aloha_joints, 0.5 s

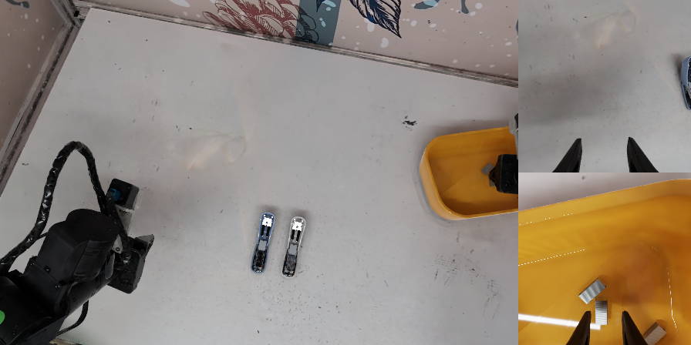R joints -12 134 109 -46 -5 -20, 520 -401 33, 33 3 -94, 14 -99 2, 30. L joints -25 56 39 -39 -8 -13, 245 219 133, 57 -10 -82, -17 -99 1, 44. Camera 157 5 760, 35 7 -93, 21 -98 0
[-0.440, 0.974, 0.686, -0.681, -0.143, -0.226, 0.46, -0.212, 2.339, 1.909, -0.808, -0.095, -0.340, 0.32]

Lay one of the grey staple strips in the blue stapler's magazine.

[-0.440, 0.974, 0.686, -0.681, -0.143, -0.226, 0.45, -0.210, 2.350, 1.858, -0.777, -0.089, -0.340, 0.33]
